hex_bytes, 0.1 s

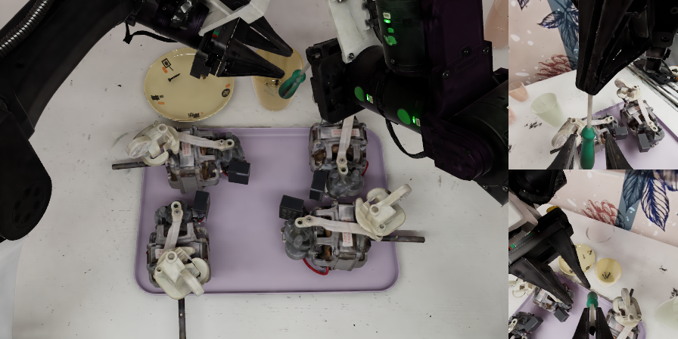R 71 445 357, -44 55 71, 86 5 50, 5. L 29 481 379, 91 29 -29, -34 15 -93, 25. Camera 728, 0 90 44, 100 0 0

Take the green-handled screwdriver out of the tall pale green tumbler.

800800800800800800FFF80B7F482480880480FBC9
